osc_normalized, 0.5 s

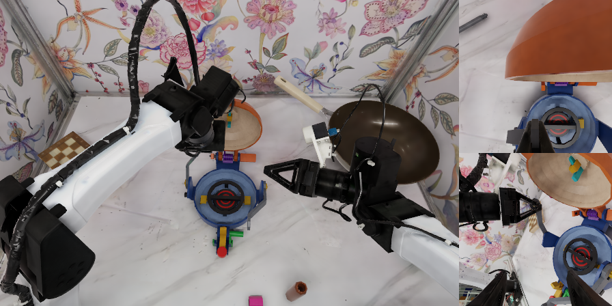R 305 -95 212, 39 89 -25, 41 -40 -82, 64. L 404 61 184, 46 0 -89, -4 -100 -2, 6. Camera 8 8 696, 58 -1 -81, 0 -100 1

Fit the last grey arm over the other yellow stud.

[-0.223, -0.240, -0.021, -0.072, 0.566, -0.117, -0.38, -0.194, 0.016, 0.076, -0.021, -0.180, 0.030, 0.91]
